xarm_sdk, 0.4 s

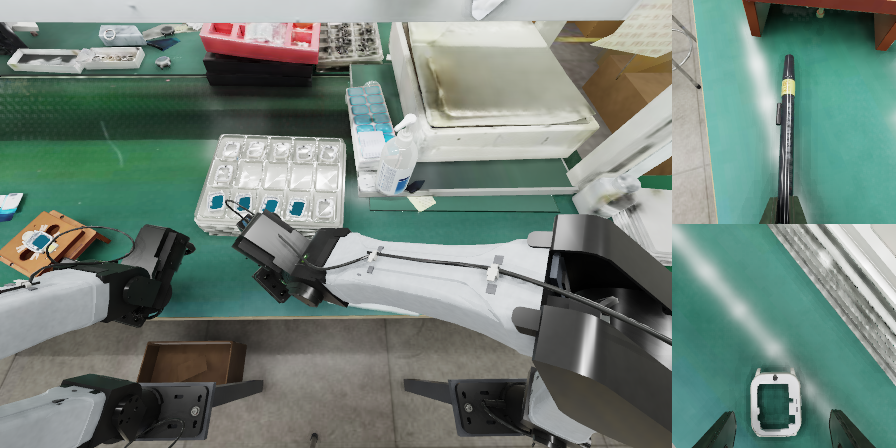R 237 101 43, 32 37 -87, 76 -65 0, 58. L 195 395 23, 19 68 -71, 96 -28 0, 8. Camera 57 -4 565, 47 -1 -88, -1 -100 0
right.set_servo_cartesian([236.8, 100.5, 43.4, -179.9, -29.2, 49.0])
right.set_gripper_position(536)
left.set_servo_cartesian([194.5, 394.5, 22.9, -179.8, -44.7, 73.8])
left.set_gripper_position(74)

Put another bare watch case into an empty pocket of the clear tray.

right.set_servo_cartesian([233.9, 101.4, 38.9, -179.9, -28.6, 50.0])
right.set_gripper_position(540)
left.set_servo_cartesian([189.7, 398.4, 23.7, -178.4, -45.9, 73.4])
left.set_gripper_position(0)
